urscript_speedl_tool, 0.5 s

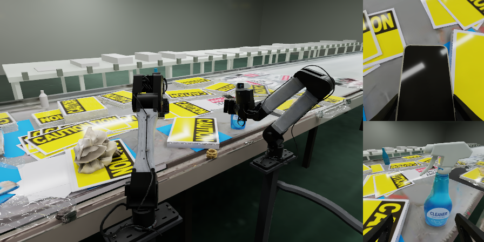R 275 359 1167, 2 10 100, 100 2 -2, 91. L -123 403 1157, -7 73 68, 100 1 9, 71. Camera 534, 0 36 93, 100 0 0

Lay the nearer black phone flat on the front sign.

speedl(in_tool([0.000, 0.000, 0.000, 0.00, 0.00, 0.00]), a=5) # right
rq_move(10) # right
speedl(in_tool([-0.008, 0.123, -0.010, -0.13, -0.02, 0.13]), a=5) # left
rq_move(174) # left
